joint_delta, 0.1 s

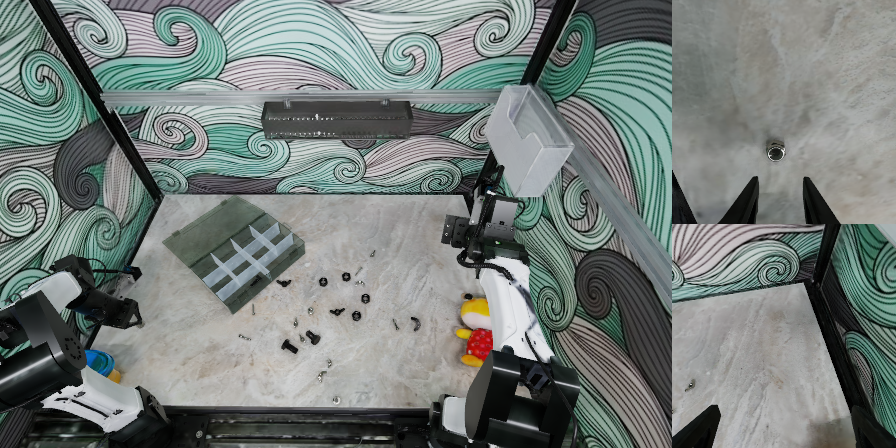R joints -14 78 66 -27 -2 -2, 400 -400 245, 76 -15 -64, -20 -98 0, 92. L joints 36 93 56 -46 8 46, 251 458 55, 17 -6 -98, -18 -98 3, 31. Camera -109 -85 866, 64 1 -76, 1 -100 -1

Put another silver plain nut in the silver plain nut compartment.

L504504491516489503501
